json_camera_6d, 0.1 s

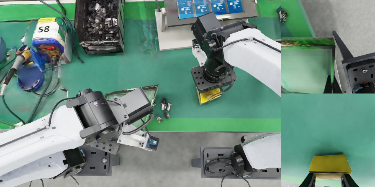R 196 -22 701, 9 35 93, 96 -28 1, 42. L -67 109 646, 4 29 96, -32 91 -26, 3. Camera 712, -6 -28 -96
{"right": {"position": [0.196, -0.022, 0.701], "rotation": [-0.268, -0.894, 0.360, 0.959, -0.284, 0.008], "gripper": 0.042}, "left": {"position": [-0.067, 0.109, 0.646], "rotation": [0.947, 0.295, -0.129, -0.320, 0.911, -0.260], "gripper": 0.003}}

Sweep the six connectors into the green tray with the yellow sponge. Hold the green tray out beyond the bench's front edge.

{"right": {"position": [0.180, -0.028, 0.693], "rotation": [-0.198, -0.922, 0.334, 0.978, -0.210, 0.000], "gripper": 0.037}, "left": {"position": [-0.039, 0.124, 0.631], "rotation": [0.941, 0.311, -0.132, -0.335, 0.912, -0.238], "gripper": 0.000}}
